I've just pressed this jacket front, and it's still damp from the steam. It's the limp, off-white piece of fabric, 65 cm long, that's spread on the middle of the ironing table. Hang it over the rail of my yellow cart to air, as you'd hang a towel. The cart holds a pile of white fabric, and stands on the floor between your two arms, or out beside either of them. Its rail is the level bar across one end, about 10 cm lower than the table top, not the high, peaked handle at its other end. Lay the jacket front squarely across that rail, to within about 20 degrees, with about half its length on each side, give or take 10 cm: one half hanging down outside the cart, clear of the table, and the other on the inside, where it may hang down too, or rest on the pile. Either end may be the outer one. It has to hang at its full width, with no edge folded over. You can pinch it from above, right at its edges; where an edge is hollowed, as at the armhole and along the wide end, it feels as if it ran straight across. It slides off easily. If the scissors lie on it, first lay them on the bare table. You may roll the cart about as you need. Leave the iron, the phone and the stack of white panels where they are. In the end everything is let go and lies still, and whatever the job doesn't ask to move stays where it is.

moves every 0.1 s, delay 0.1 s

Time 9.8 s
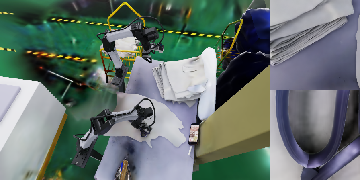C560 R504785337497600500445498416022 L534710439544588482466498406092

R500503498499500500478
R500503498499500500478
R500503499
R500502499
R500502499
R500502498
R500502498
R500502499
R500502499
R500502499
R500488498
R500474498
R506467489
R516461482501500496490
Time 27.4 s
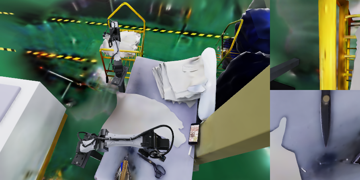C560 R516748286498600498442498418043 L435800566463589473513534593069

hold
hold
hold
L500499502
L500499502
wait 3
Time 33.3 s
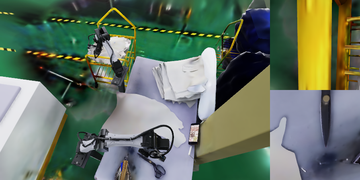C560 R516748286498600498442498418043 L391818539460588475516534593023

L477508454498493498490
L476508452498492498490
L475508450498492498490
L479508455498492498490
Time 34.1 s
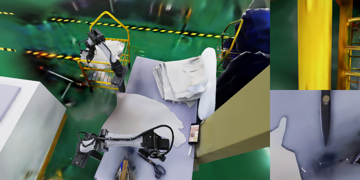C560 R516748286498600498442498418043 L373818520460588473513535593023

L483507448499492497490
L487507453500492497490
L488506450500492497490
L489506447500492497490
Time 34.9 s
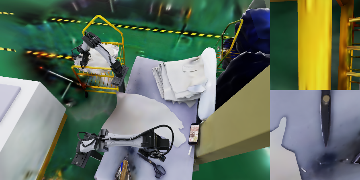C560 R516748286498600498442498418043 L363818503461587470508536593022

L504500509
L504500509
L502500504
L500500499
L498500489501499500490
L496500482501499500490
L493501470501498499490
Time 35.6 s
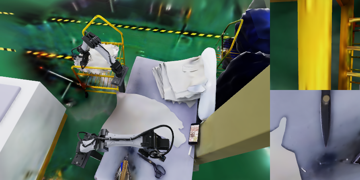C560 R516748286498600498442498418043 L362818503460586470509536593022

L490501459501496498490
L488501451501495498490
L489501447500494497490
L493501450500493497490
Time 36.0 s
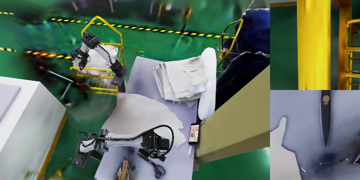C560 R516748286498600498442498418043 L358818496459587472510535593022

L496501456500493498490
L499501465500494498490
L502501474500495498490
L503501481500496499490
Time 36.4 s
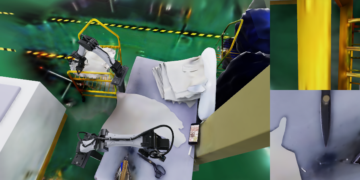C560 R516748286498600498442498418043 L354818485461587469506536593022

L504501486501497499490
L504501487501497499490
L504501485501497498490
L503501483501497498490
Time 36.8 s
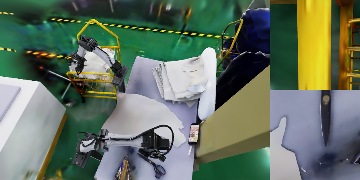C560 R516748286498600498442498418043 L354818484460586469506536593022

L503501482501497498490
L503501483501497498490
L503501483501497498490
L504501485501497498490
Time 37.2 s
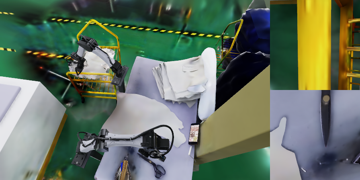C560 R516748286498600498442498418043 L353818483460586469506536593022

L505501487501497498490
L505501488501497498490
L505501488501497498490
L505501488501497498490
L505501488501497498490
L505501488501497498529
L505501488501497498529
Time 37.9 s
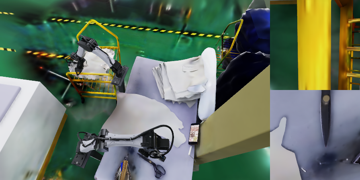C560 R516748286498600498442498418043 L353818482461587469506536593028

L505501489501497498523
L501498501
L500496504
L499496505
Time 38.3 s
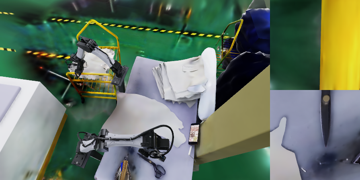C560 R516748286498600498442498418043 L355820478464587468504536593050

L499496505
R492500510501497500500 L503482508501500501512
R483501520501495499500 L506468511501500501512
R480497524502494497500 L503459513502500503506
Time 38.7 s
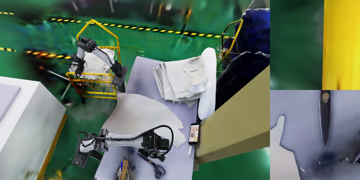C560 R514752288494600498444496417043 L358818476468589466504537593062

R477486529502493494507 L501453522504501507500
R477482529502493492507 L506453524504501508500
R479485525502494493500 L509462520503501506500
R480489525502494494500 L514470524504502506500
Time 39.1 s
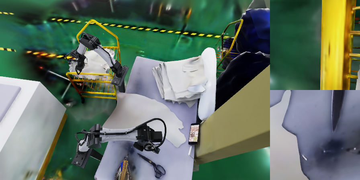C560 R507751298498600499451498413049 L361805482464588470504533594062

R479492525503495495500 L520476528506502507500
R479492525503495495500 L522479530507502507500
R480491525503495494506 L521480535509502509500
R481490525503495494506 L521482537510502509500
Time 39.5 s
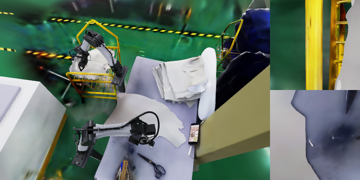C560 R500752306500600501458501409052 L369800489459588475505529595062

R479491525503495494500 L525484538511503509500
R486491518502497495500 L517488530509502507500
R486492518502497495500 L518488529510502506500
R485493519502497495500 L520488532511502507500
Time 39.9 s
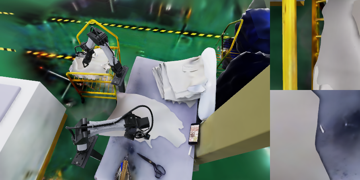C560 R495751314502600502463503407055 L377798498453586483506523597062

R480493523503496495500 L526487538512503508500
R486492518503497495500 L519488532510502506500
R486492517503497495507 L519488530510501506500
R484494519503497495507 L521488531510501507500
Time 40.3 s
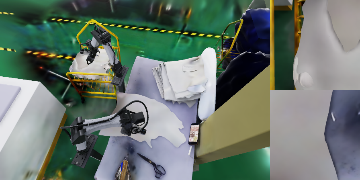C560 R489752320504600504468505405058 L385796506448585492509515599062

R480494523503496496500 L527487537511503508500
R485493518503497496500 L519487529509502507500
R485494516503497496500 L518487527509500507500
R483495517503497496500 L519486528509500508500
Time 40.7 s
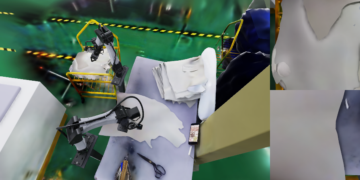C560 R483752326505600505473506404061 L394794515444583502512506599062

R479495521503497496500 L525485534511501509500
R485494516503498496500 L518486526509501508500
R484496514503499497500 L518486525509500508505
R482497515503498497500 L520486527509500509505
